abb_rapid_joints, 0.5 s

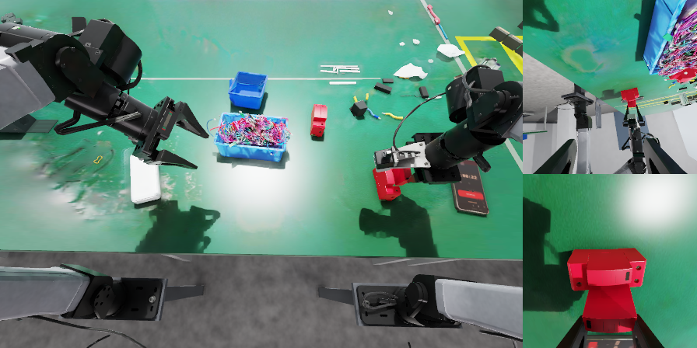R joints -7 85 61 -59 0 -99, 272 -340 88, 11 -1 -99, 99 3 11, 41. L joints -15 88 77 -68 44 -91, 260 123 190, -7 -69 -72, 96 -25 15, 63. Camera 33 -9 561, 43 1 -90, 2 -100 -1
T_ROB_R: MoveAbsJ [-7.3,84.9,60.8,-58.8,0.4,-99.0], vmax, fine, tool0;
T_ROB_R: g_MoveTo 41.4;
T_ROB_L: MoveAbsJ [-15.2,88.3,76.7,-68.2,44.1,-91.1], vmax, fine, tool0;
T_ROB_L: g_MoveTo 63.2;

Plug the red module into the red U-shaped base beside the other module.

T_ROB_R: MoveAbsJ [-6.3,89.0,61.1,-58.3,0.9,-97.8], vmax, fine, tool0;
T_ROB_R: g_MoveTo 30.8;
T_ROB_L: g_MoveTo 64.3;
